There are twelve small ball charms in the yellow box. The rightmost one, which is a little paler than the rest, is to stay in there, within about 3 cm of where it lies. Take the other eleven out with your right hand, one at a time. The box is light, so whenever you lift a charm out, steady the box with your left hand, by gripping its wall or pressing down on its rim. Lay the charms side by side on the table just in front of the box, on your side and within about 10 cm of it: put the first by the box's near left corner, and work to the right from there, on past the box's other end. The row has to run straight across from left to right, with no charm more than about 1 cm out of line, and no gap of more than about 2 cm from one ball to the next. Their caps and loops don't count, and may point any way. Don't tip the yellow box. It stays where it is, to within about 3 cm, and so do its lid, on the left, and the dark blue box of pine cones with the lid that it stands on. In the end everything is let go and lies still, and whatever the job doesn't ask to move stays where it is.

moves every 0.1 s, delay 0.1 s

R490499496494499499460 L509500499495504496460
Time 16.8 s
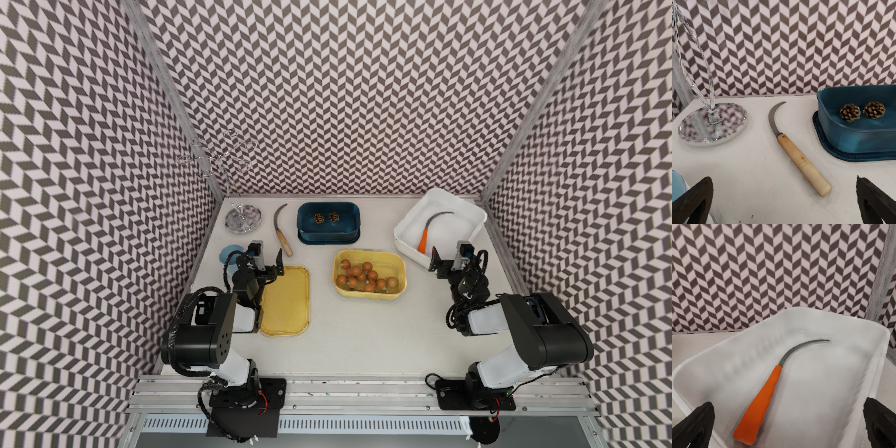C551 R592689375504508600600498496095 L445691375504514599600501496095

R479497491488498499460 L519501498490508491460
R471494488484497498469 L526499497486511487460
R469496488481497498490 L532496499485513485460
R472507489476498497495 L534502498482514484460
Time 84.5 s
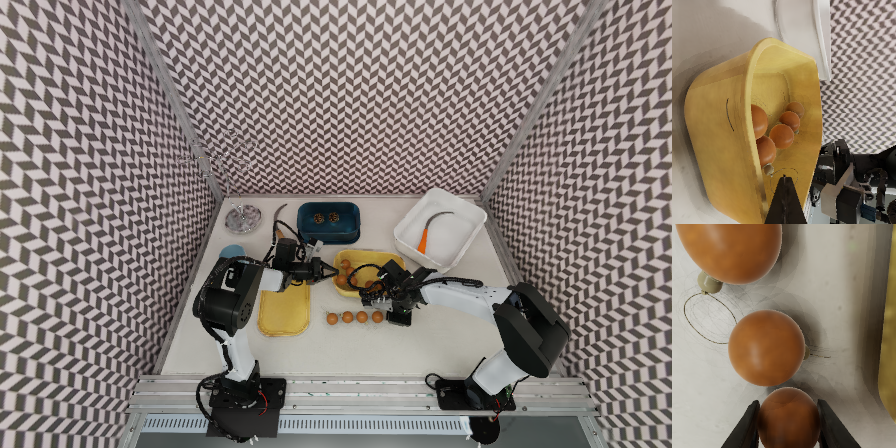C551 R546720329489599503518499598035 L502702361594532515534407484000

R500499498 L498510497496499503500
R501499498 L497510497496499503500
R501500498 L498510497496499503500
R501500498 L498510497496499503500
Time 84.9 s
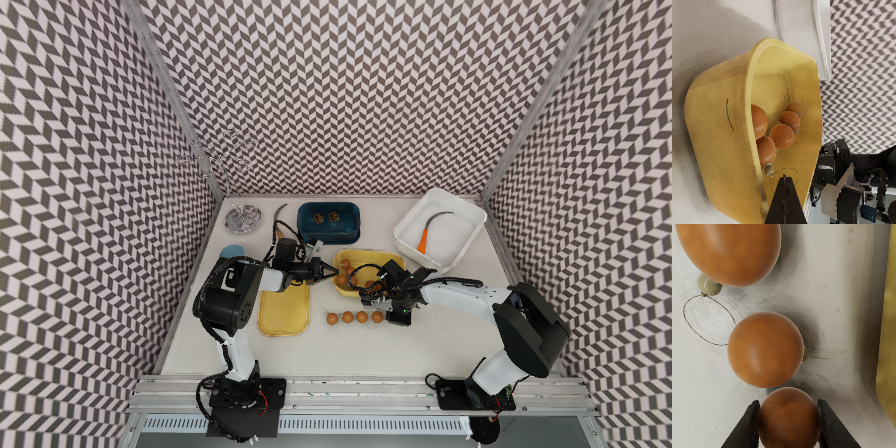C551 R546720329489599504517498598035 L502702361594532515534407484000

R500499498 L497510497496499503500
L497510497496499503500
R499498499 L497510497496499503500
L498510497496499503500
L498510497496499503500
L497510497496498503500
R500498499499500501523 L497510497496499503500
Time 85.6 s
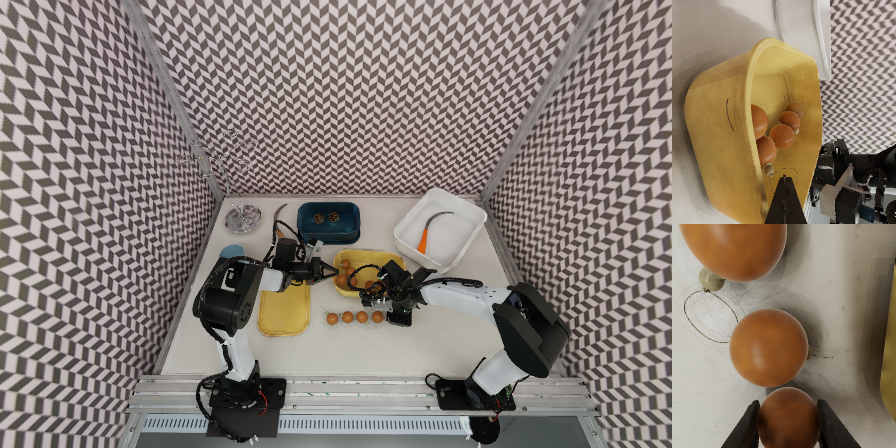C551 R546720329489599503517499599035 L502702361594532515534407484000

R500498499499500501523 L497510497496499503500
R502483500500500501515 L498510497496499503500
R504469500 L498510497496499503500
R504453503501492501500 L497510497496499503500
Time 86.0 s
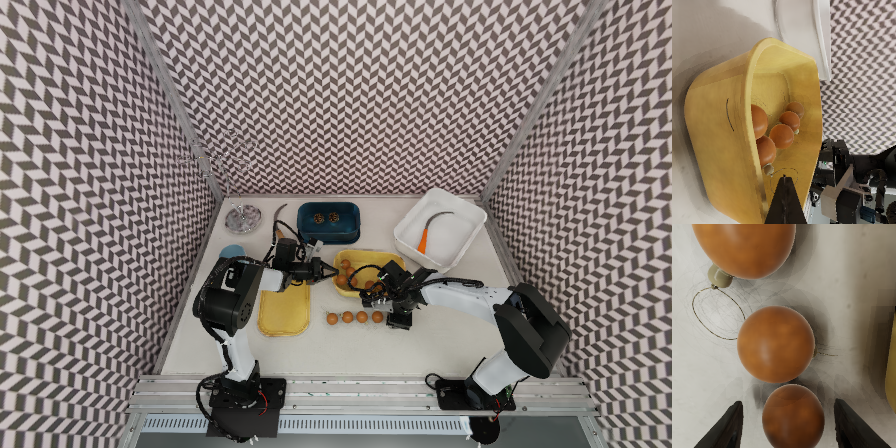C551 R546719328489599502516500599057 L502702361594532515534407484000

R504445506501484501500 L497510497496499503500
R502447511500477500500 L497510497496499503500
R503453514498474498500 L498510497496499503500
R498465522497473497500 L498510497496499503500
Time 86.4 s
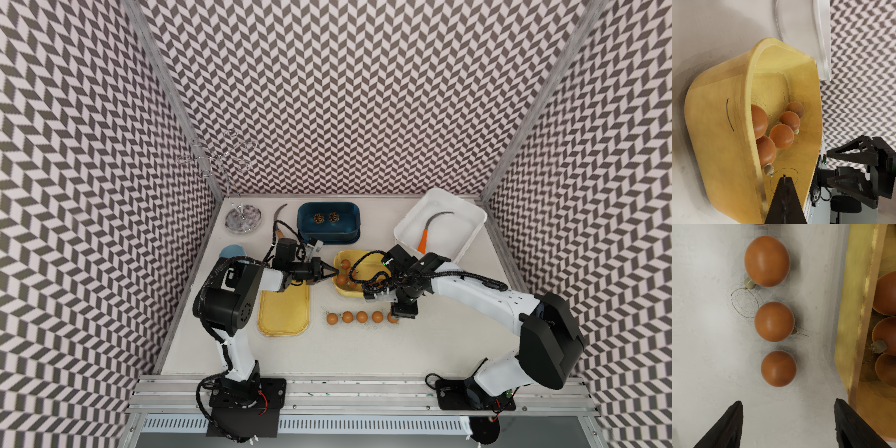C551 R545701331485599504501496600057 L502702361594532515534407484000

R494479528496472496500 L497510497496499503500
R496493521496478496500 L497510497496499503500
R494500523496478496500 L497510497496499503500
R491501526497477497500 L498510497496499503500
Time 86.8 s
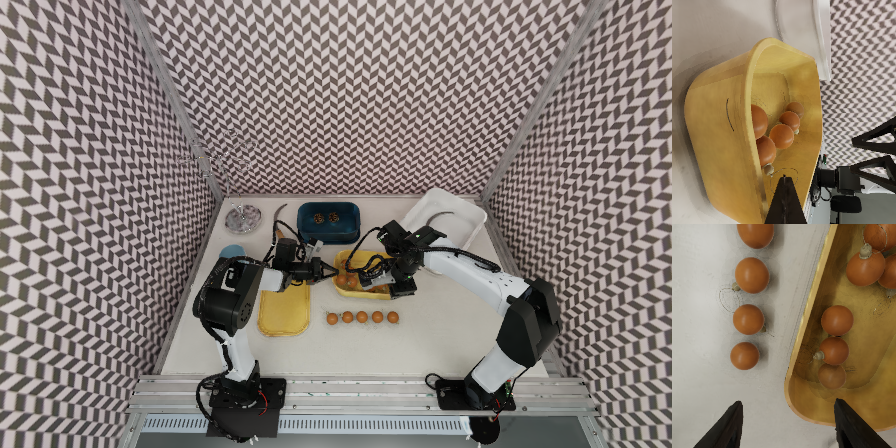C551 R541693340486599501480496598057 L502702361594532515534407484000

R490501527497481498500 L497510497496499503500
R490506528498481499500 L497510497496499503500
R493508524497482498500 L498510497496499503500
R491508525497483499500 L498510497496499503500
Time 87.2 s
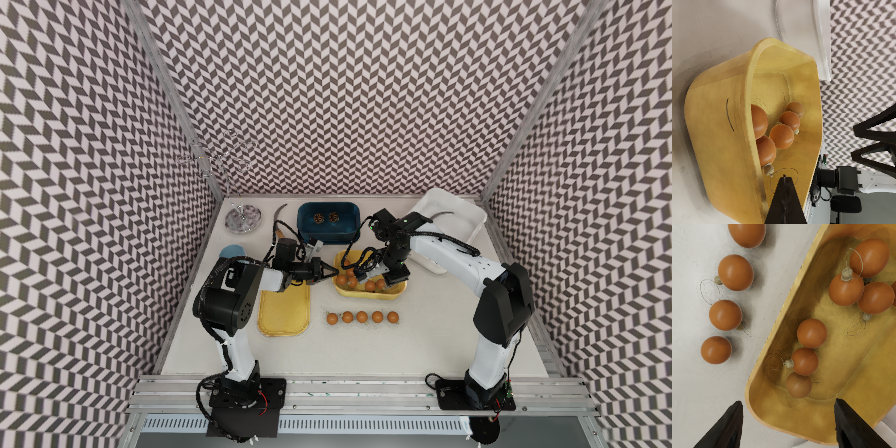C551 R537693350488599497458497591057 L502702361594532515534407484000

R494508519498487499500 L497510497496499503500
R498511512497489499500 L497510497496498503500
R500513507497490498500 L498510497496499503500
R499515508497491499500 L497510497496499503500
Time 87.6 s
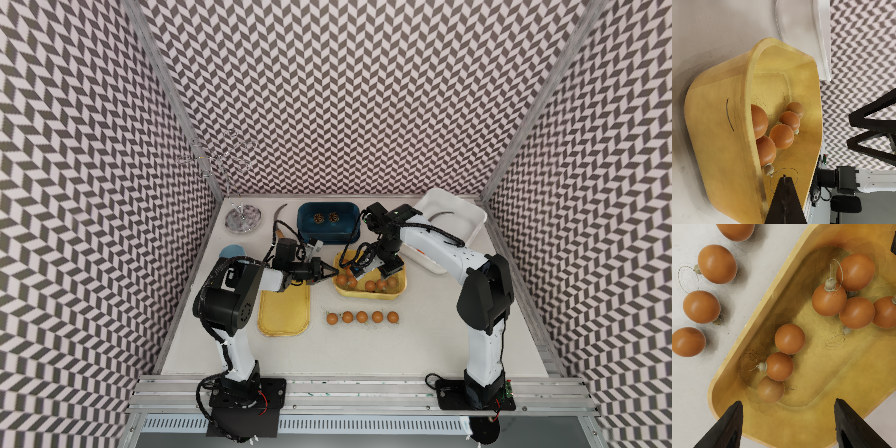C551 R534694355488599496447497585057 L502702361594532515534407484000

R499516508498492499500 L497510497496499503500
R499514508498494499500 L497510497496499503500
R498512509499494499500 L497510497496499503500
R497512511499495500500 L498510497496499503500
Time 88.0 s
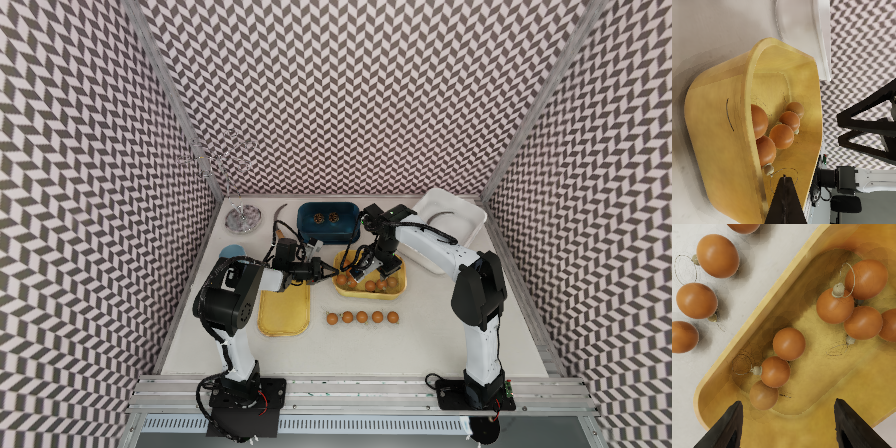C551 R533698356490599493439499579057 L502702361594532515534407484000

R498513510499495500500 L498510497496499503500
R499512508499496499500 L497510497496499503500
R500509507 L497510497496499503500
R500507507 L498510497496499503500
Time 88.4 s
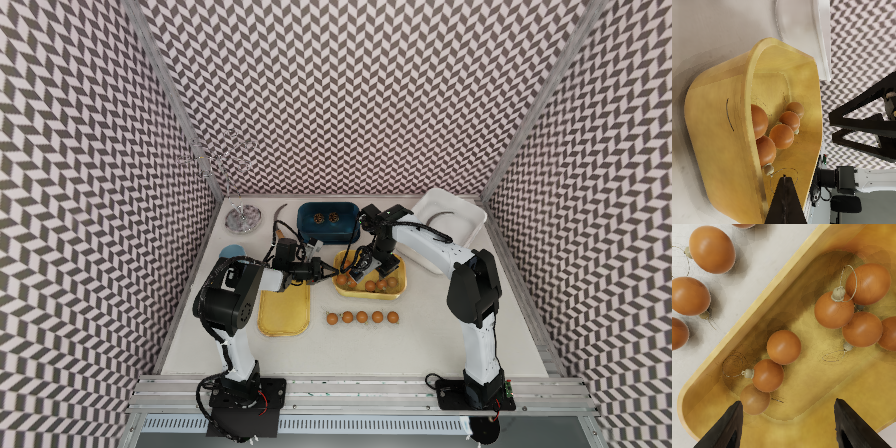C551 R532700358490599492435499576057 L502702361594532515534407484000

R501506507 L498510497496499503500
R501506506 L497510497496499503500
R501507506 L497510497496499503500
R502506504 L498510497496499503500
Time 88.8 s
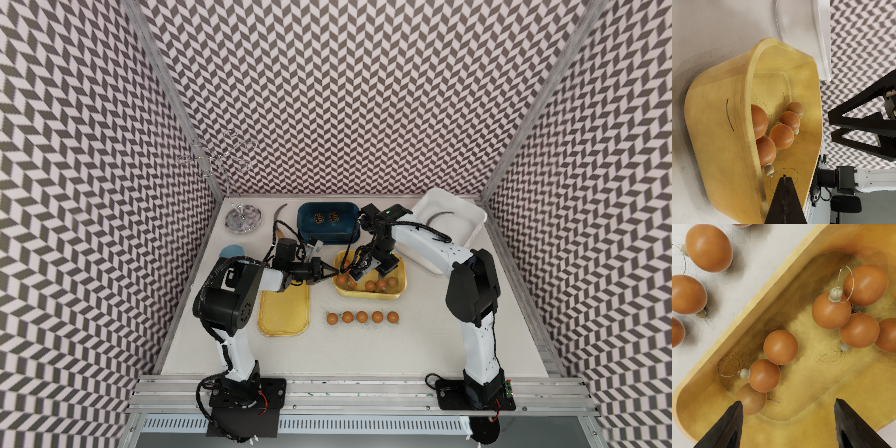C551 R532700358490599493434499575057 L502702361594532515534407484000

R502504503 L497510497496499503500
R501501502 L497510497496499503500
L498510497496499503500
L498510497496499503500
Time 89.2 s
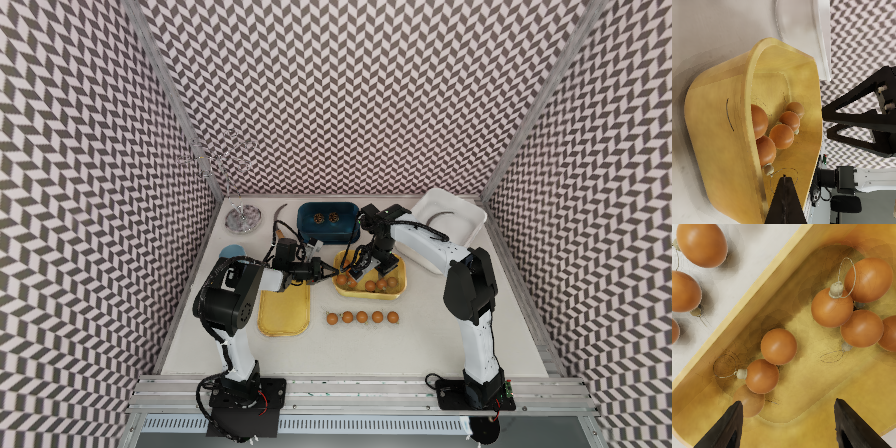C551 R532701359490599492435500576057 L502702361594532515534407484000

L497510497496499503500
L497510497496499503500
L497510497496498503500
R501506496497506504495 L498510497496499503500
R502512493494513508495 L498510497496499503500
R501521489493516510500 L497510497496499503500
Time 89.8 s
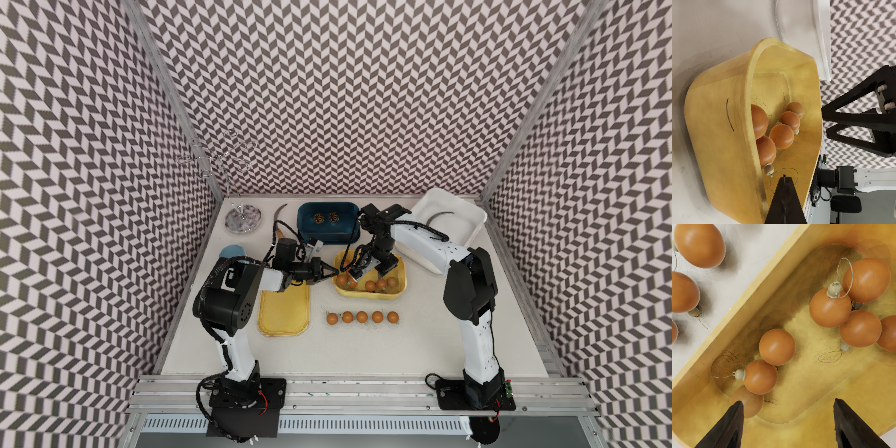C551 R532703359489599491436500577055 L502702361594532515534407484000

R498521489494517512500 L497510497496499503500
R492506495499512511500 L497510497496499503500
R487501500502508510500 L498510497496499503500
R486500502504504508500 L498510497496499503500
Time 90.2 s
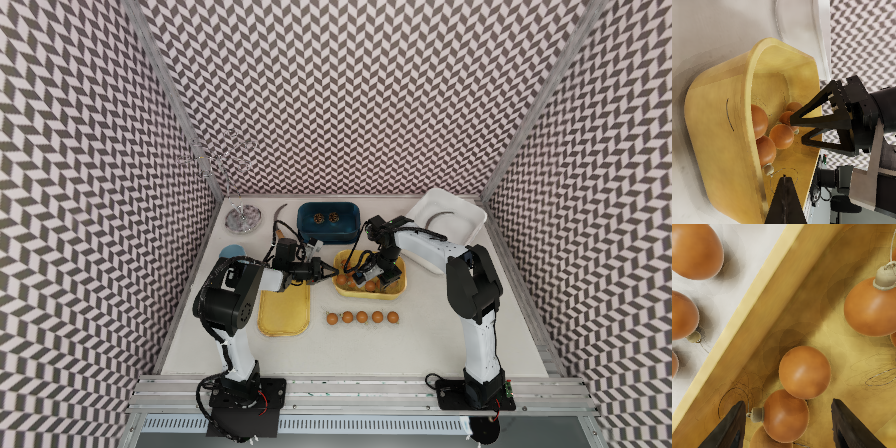C551 R535713355484597483447505584054 L502702361594532515534407484000

R489504498503503506500 L497510497496499503500
R491504496502502504500 L497510497496498503500
R491500496502501504500 L498510497496499503500
R490499496502501504500 L497510497496499503500
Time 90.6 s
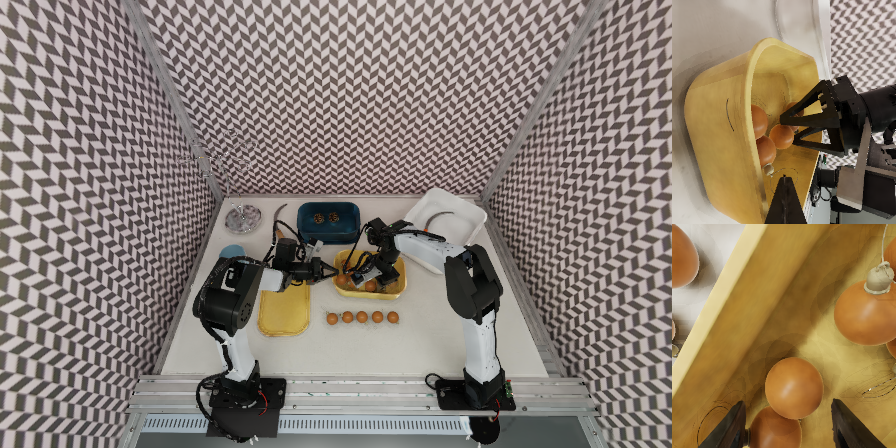C551 R533716356480597486449502586054 L502702361594532515534407484000

R491501494501501503500 L497510497496499503500
R491503493 L497510497496499503500
R491503493 L498510497496499503500
R492505492 L498510497496499503500
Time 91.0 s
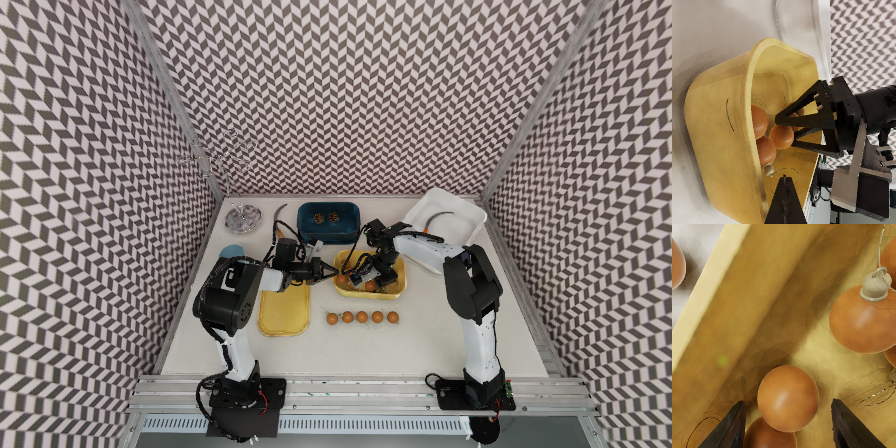C551 R532718356479597487449501586054 L502702361594532515534407484000

R493504492 L497510497496499503500
R494503492 L497510497496499503500
R494500494 L498510497496499503500
R495500493 L498510497496499503500
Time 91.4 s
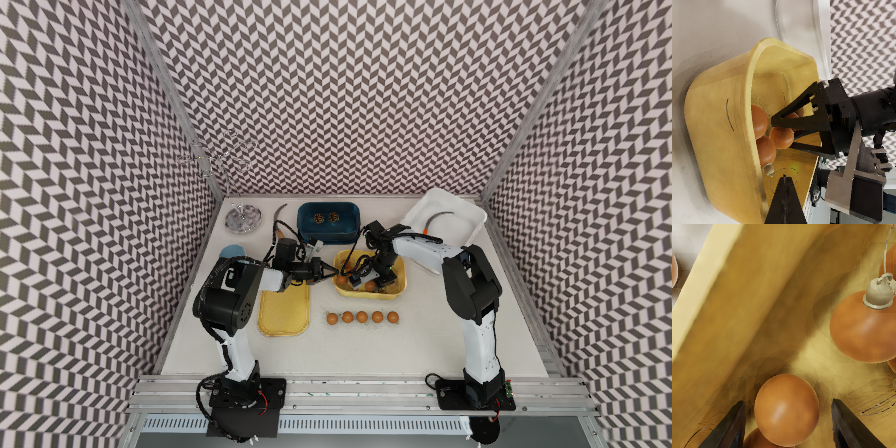C551 R531719356479597488449500586054 L502702361594532515534407484000

R495500493 L498510497496499503500
R495500492 L497510497496499503500
R496499493 L497510497496499503500
R497498496 L498510497496499503500
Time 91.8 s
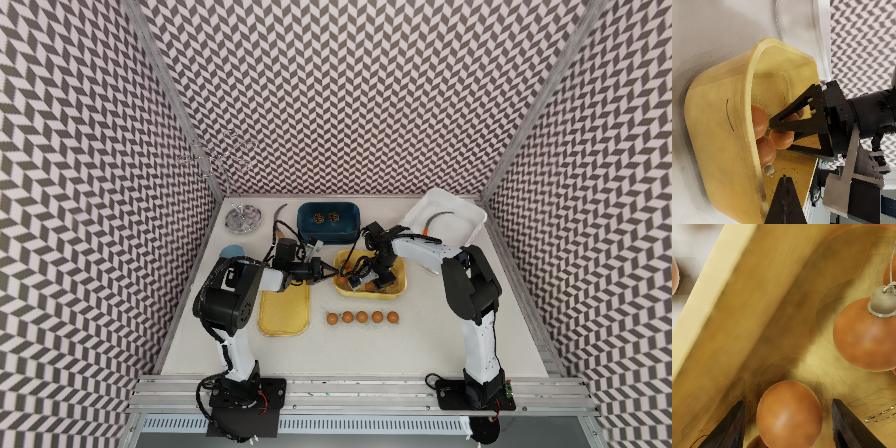C551 R531720355478597487449500586054 L502702361594532515534407484000

R499496499 L498510497496499503500
R499496499 L498510497496499503500
R500496499 L497510497496499503500
R500496499 L497510497496499503500
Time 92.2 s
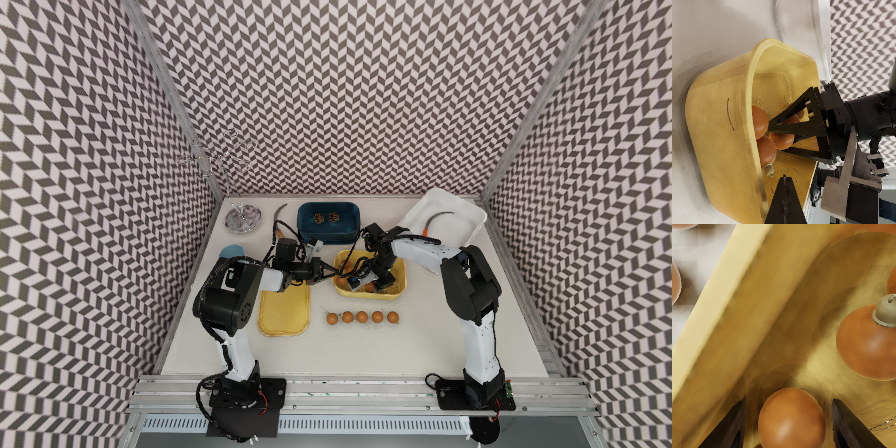C551 R530720355478597487450500586054 L502702361594532515534407484000

R500496499 L497510497496499503500
R500497500 L498510497496499503500
L498510497496499503500
L497510497496499503500
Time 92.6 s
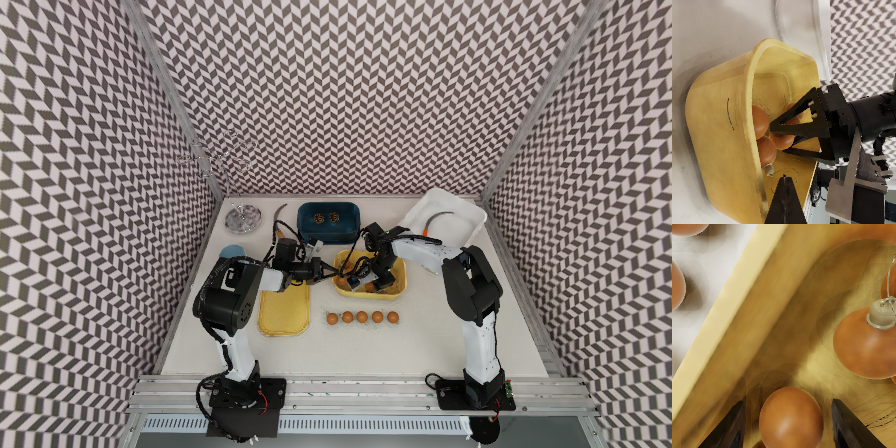C551 R530719355477596487450500586054 L502702361594532515534407484000

L498510497496499503500
R501500500500500500495 L498510497496499503500
R501500500500500500495 L497510497496499503500
R501500501500500500491 L497510497496499503500
R501500501500500500491 L498510497496499503500
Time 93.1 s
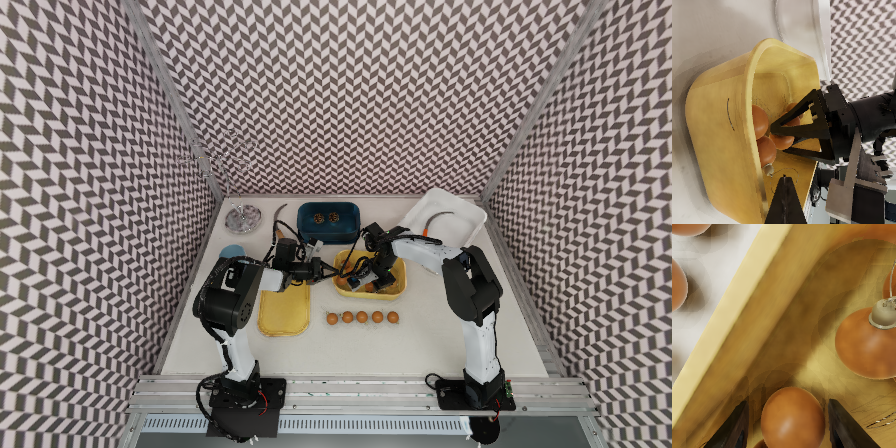C551 R530719354477596487450500586048 L502702361594532515534407484000

R501500501501500500491 L498510497496499503500
R500500501501500500491 L497510497496499503500
R500500501501500500491 L497510497496499503500
R500500501501500500491 L498510497496499503500
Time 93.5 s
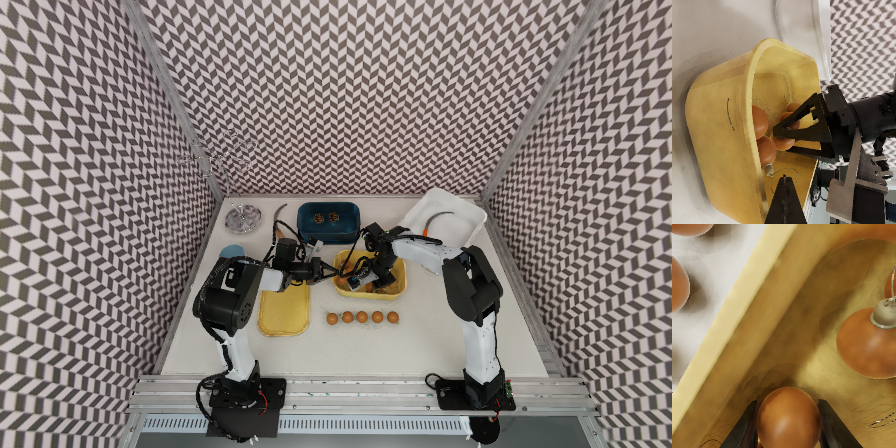C551 R530719354477596487450500586036 L502702361594532515534407484000

R500500501501500500491 L497510497496499503500
R500500502501500500495 L497510497496499503500
R500500502501500500495 L497510497496499503500
R502486503501500500495 L498510497496499503500
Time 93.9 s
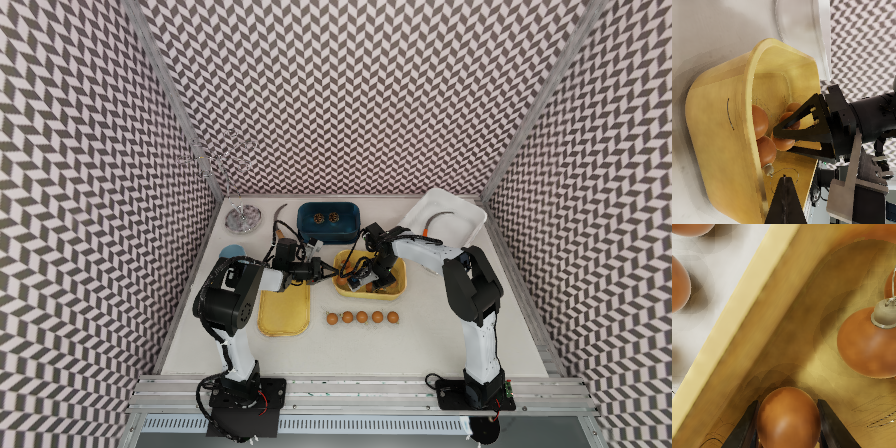C551 R530719354477596487450500586035 L502702361594532515534407484000

R504472503500500500506 L498510497496499503500
R506450505 L497510497496499503500
R508434507 L497510497496499503500
R517429499 L498510497496499503500
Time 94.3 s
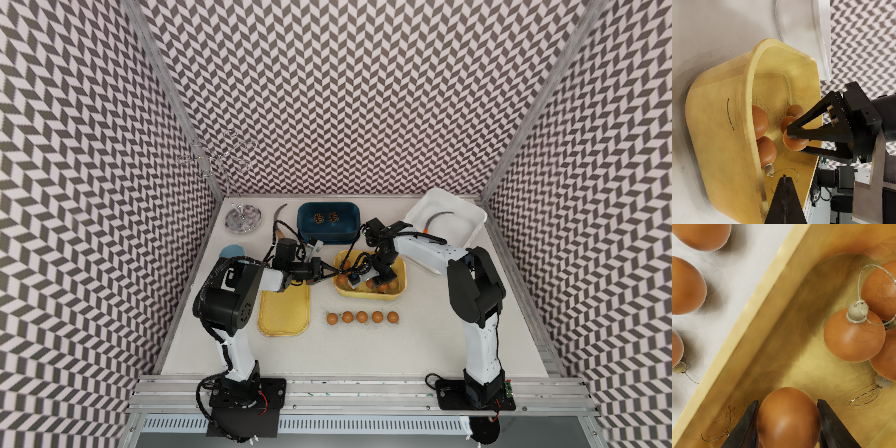C551 R530711355476596488449498586035 L502702361594532515534407484000

R528433488 L498510497496499503500
R537457473495499497500 L497510497496499503500
R540477466495499497500 L497510497496499503500
R540493462495499497500 L498510497496499503500
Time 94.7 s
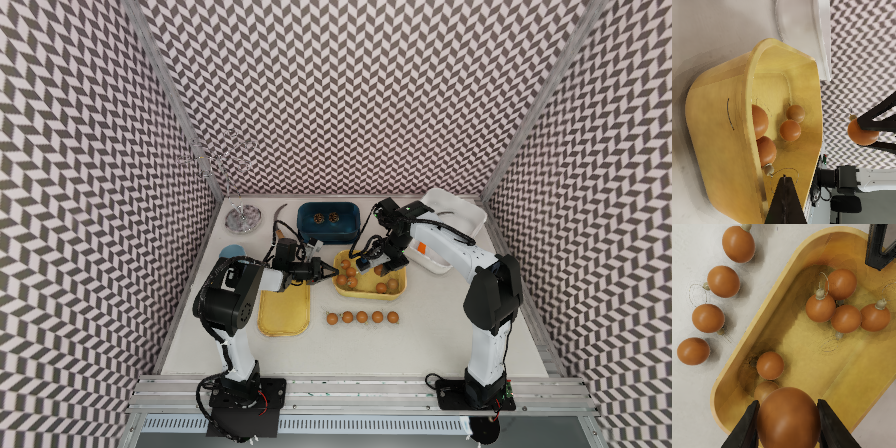C551 R536691354475596491450495586035 L502702361594532515534407484000

R529501472496499497500 L497510497496499503500
R526502477497499498500 L497510497496499503500
R527503478 L497510497496499503500
R534504472 L498510497496499503500
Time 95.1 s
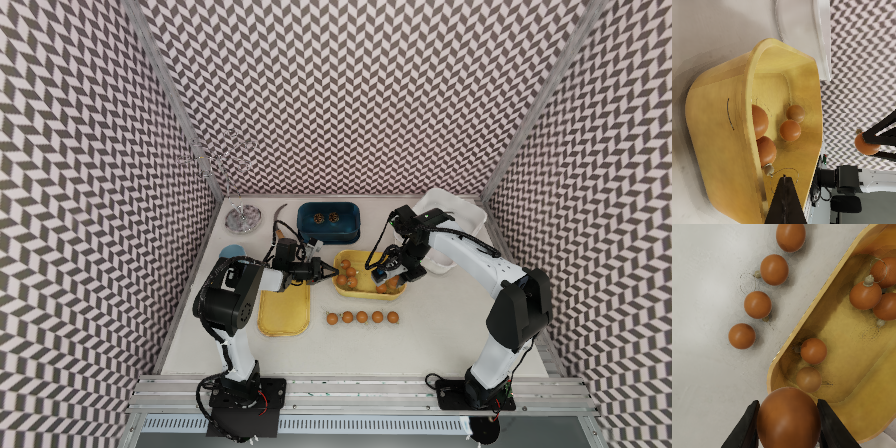C551 R546689343477596488450499586035 L502702361594532515534407484000

R526500481 L498510497496499503500
R522508482 L497510497496499503500
R521518481 L497510497496498503500
R524526477 L498510497496499503500
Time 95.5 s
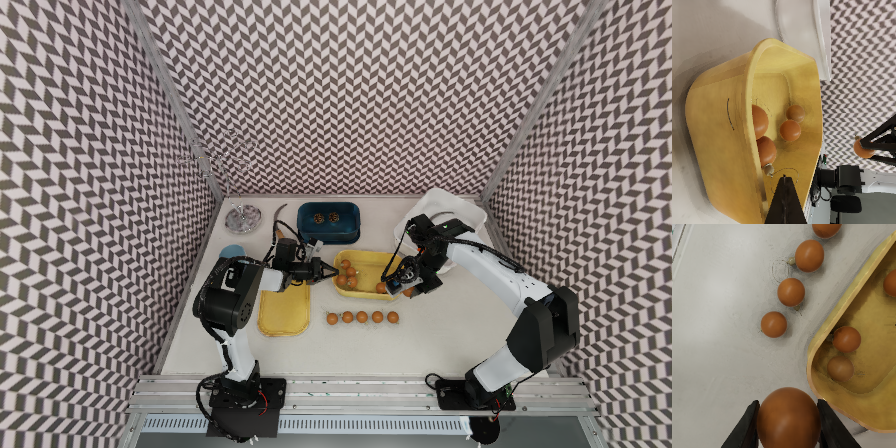C551 R554690335477596488450499586035 L502702361594532515534407484000

R514532486 L497510497496499503500
R503537497 L497510497496499503500
R497543503 L497510497496499503500
R496533506 L498510497496499503500
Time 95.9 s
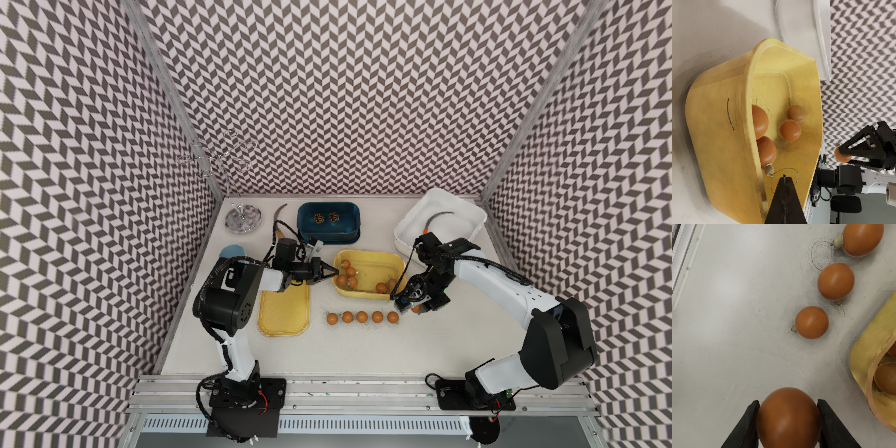C551 R560700328478596485450501586035 L502702361594532515534407484000

R494531507 L498510497496499503500
R493529507 L497510497496499503500
R494531503 L497510497496499503500
R495528502 L497510497496499503500
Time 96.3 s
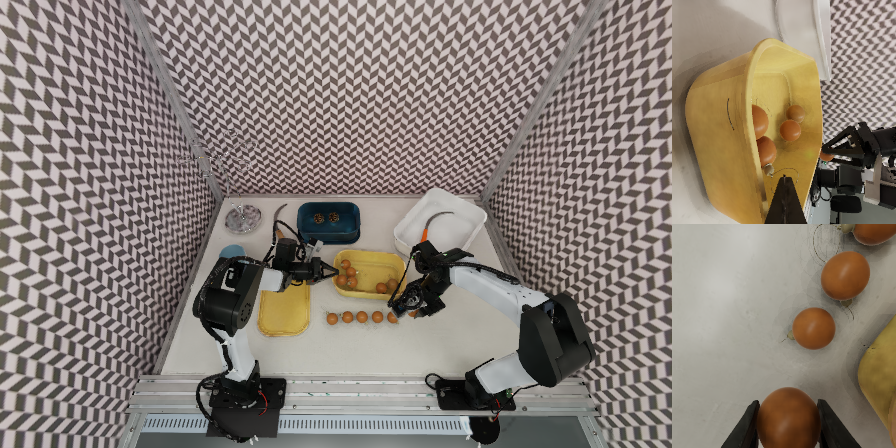C551 R559709329477596488449499586035 L502702361594532515534407484000

R496520502 L498510497496499503500
R496517502 L498510497496499503500
R497516501 L497510497496499503500
R498518499 L497510497496499503500
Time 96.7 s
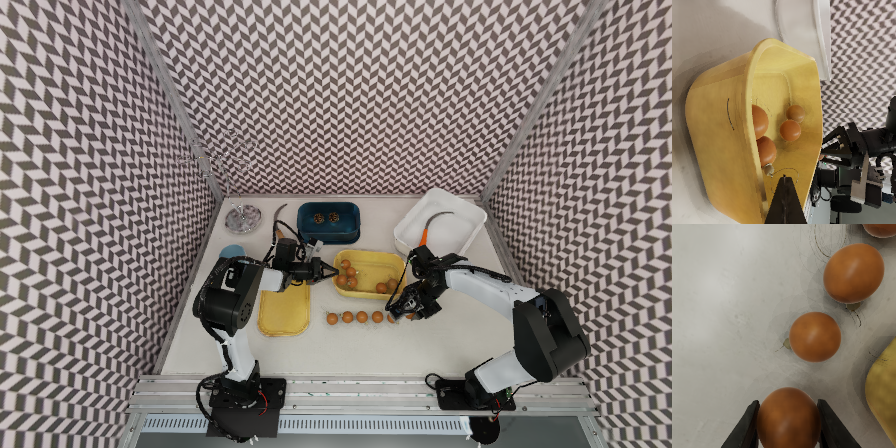C551 R558713329476596489449497586035 L502702361594532515534407484000

R499518498 L498510497496499503500
R498517498 L497510497496499503500
R498516498 L498510497496499503500
R499514499 L498510497496499503500
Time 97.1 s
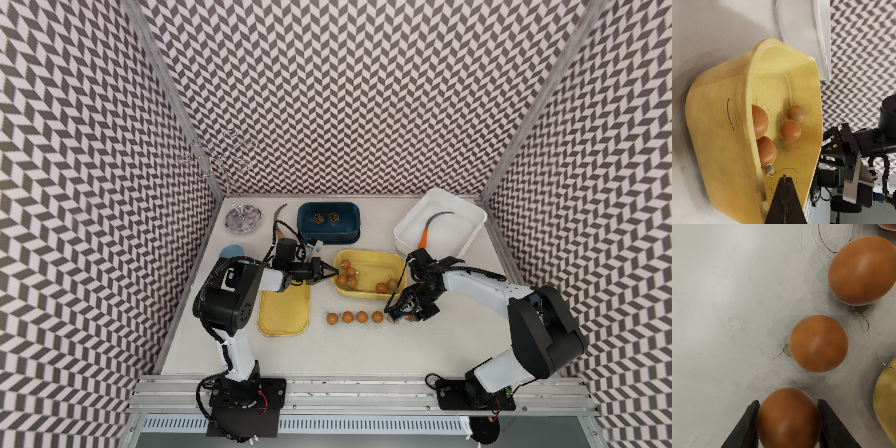C551 R557716329476596489449497586035 L502702361594532515534407484000

R499512498 L497510497496499503500
R500509498 L497510497496499503500
R500508497497501499500 L497510497496499503500
R501508497497500498500 L498510497496499503500
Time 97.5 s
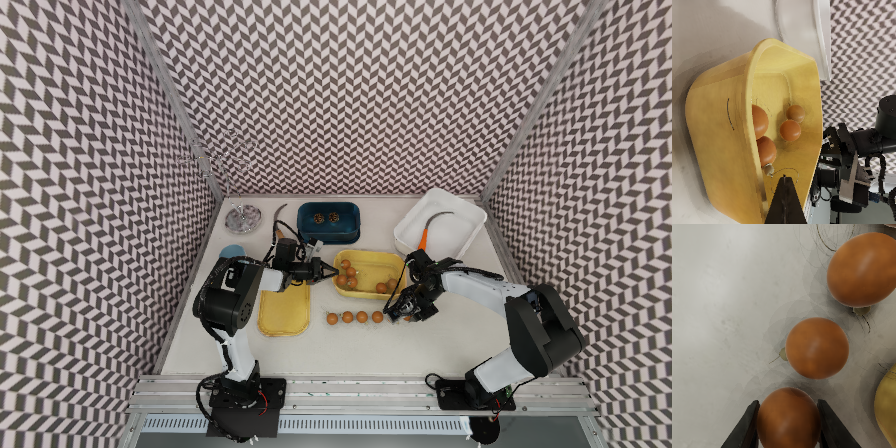C551 R557718330476596490449496586035 L502702361594532515534407484000

R501508497497500498500 L498510497496499503500
R501507497497500499500 L498510497496499503500
R500504498 L497510497496499503500
L497510497496499503500
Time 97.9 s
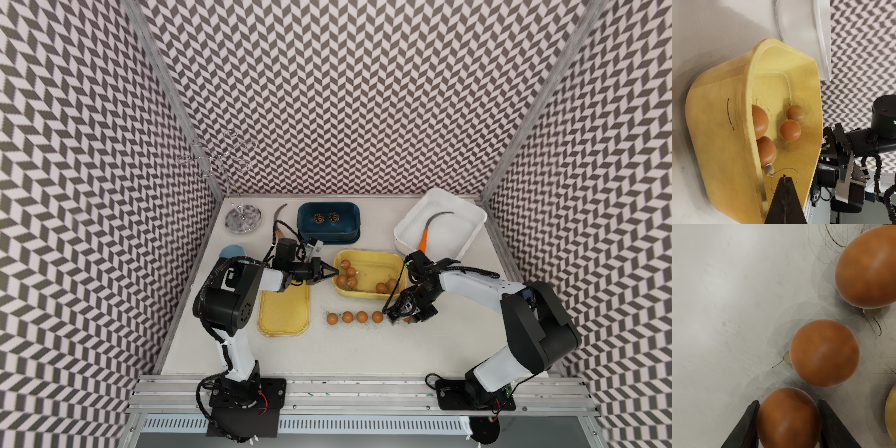C551 R557719329477596488449499586035 L502702361594532515534407484000

L498510497496499503500
L498510497496499503500
L497510497496499503500
L497510497496499503500
L497510497496499503500
R500499500500500500523 L498510497496499503500
R500499500500500500523 L498510497496499503500
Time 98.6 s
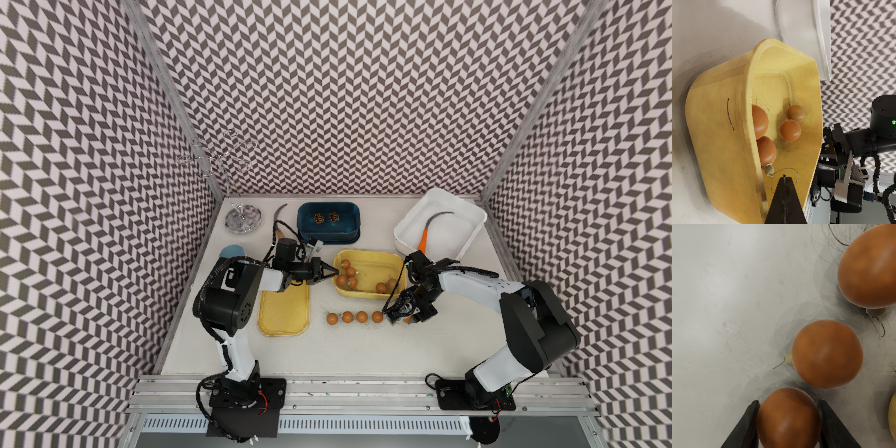C551 R557720329477596487449499586039 L502702361594532515534407484000

R502485501500500500515 L497510497496499503500
R503471502 L498510497496499503500
R505457504501508497500 L497510497496499503500
R506446507504515494500 L497510497496499503500
